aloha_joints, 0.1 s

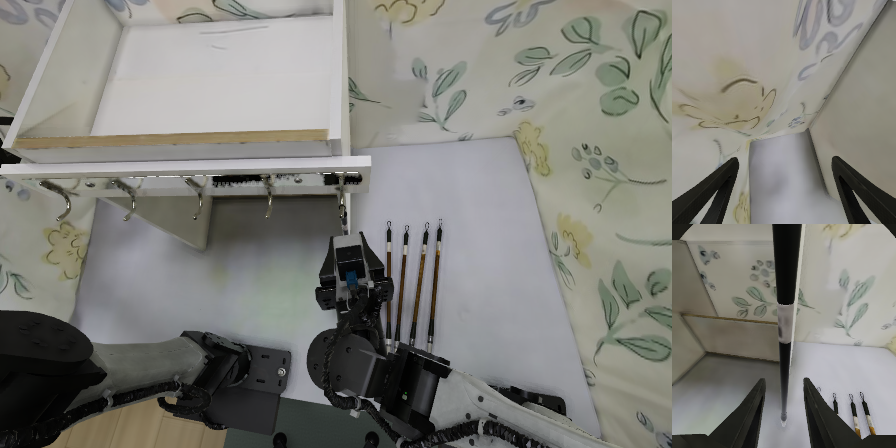R joints 77 79 27 31 60 18, 210 47 170, 95 27 -19, 28 -96 1, 40. L joints 65 92 96 -61 49 49, 272 510 314, 83 0 -55, 0 -100 0, 94. Camera 89 13 614, 31 12 -94, 15 -99 -7
[1.127, 1.600, 1.671, -1.063, 0.855, 0.858, 1.00, 1.352, 1.381, 0.466, 0.543, 1.046, 0.314, 0.42]

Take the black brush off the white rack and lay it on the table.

[1.127, 1.600, 1.671, -1.063, 0.855, 0.858, 1.00, 1.352, 1.381, 0.467, 0.543, 1.046, 0.314, 0.38]
